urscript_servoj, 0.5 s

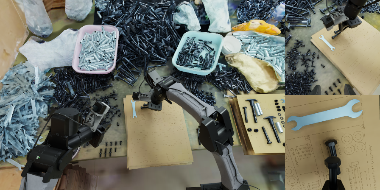R joints 32 135 118 -60 -8 -47, 423 -21 63, 10 24 -97, 98 -20 6, 10. L joints -18 60 65 -49 18 16, 268 175 268, 55 -49 -68, -66 -75 0, 34. Camera 46 48 870, 48 -3 -88, -8 -100 -1
servoj([0.5510, 2.3520, 2.0645, -1.0540, -0.1403, -0.8171]) # right
rq_move(228) # right
servoj([-0.3146, 1.0483, 1.1333, -0.8591, 0.3092, 0.2839]) # left
rq_move(162) # left

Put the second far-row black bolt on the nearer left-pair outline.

servoj([0.5786, 2.4644, 2.1582, -1.1290, -0.1843, -0.9785]) # right
rq_move(255) # right
rq_move(161) # left
